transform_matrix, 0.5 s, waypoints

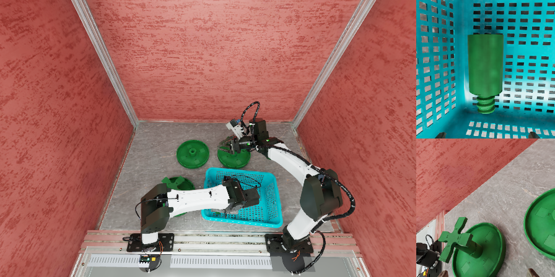R 360 -7 252, 8 95 -30, 78 -24 -57, 60. L 131 -8 110, 25 10 -96, -7 -99 -13, 61. Camera -110 55 878, 63 0 -77, 0 -100 0
right matrix: 0.616 0.784 0.077 0.360 0.190 -0.243 0.951 -0.007 0.765 -0.571 -0.299 0.252; gripper: 0.060
left matrix: 0.964 -0.075 0.254 0.131 -0.104 -0.989 0.104 -0.008 0.243 -0.127 -0.962 0.110; gripper: 0.061

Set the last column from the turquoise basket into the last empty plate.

right matrix: 0.615 0.785 0.076 0.361 0.198 -0.247 0.948 -0.007 0.763 -0.568 -0.308 0.252
left matrix: 0.964 -0.076 0.255 0.141 -0.104 -0.990 0.097 -0.013 0.245 -0.120 -0.962 0.090; gripper: 0.062
